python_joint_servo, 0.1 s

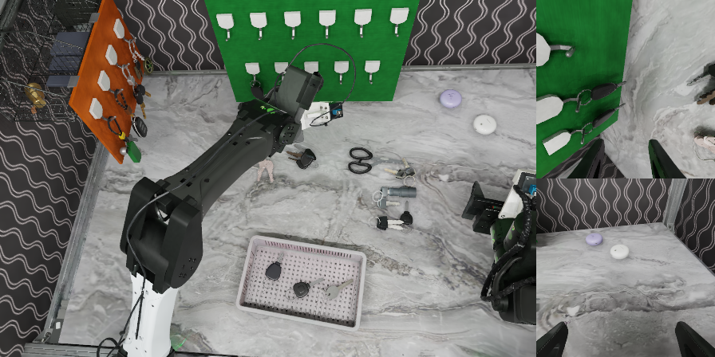R joints -2 90 14 57 6 5, 364 -343 88, 93 -16 -33, -18 -98 -4, 90. L joints -31 126 107 -35 -25 59, 520 85 138, 68 11 -73, -72 -13 -68, 38. Camera -3 -1 868, 44 13 -89, 7 -99 -11
right.servo_j([-0.040, 1.567, 0.243, 0.992, 0.110, 0.083])
right.gripper.move(0.090)
left.servo_j([-0.546, 2.191, 1.875, -0.614, -0.429, 1.023])
left.gripper.move(0.038)

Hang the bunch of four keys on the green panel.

left.servo_j([-0.533, 2.170, 1.929, -0.759, -0.396, 0.602])
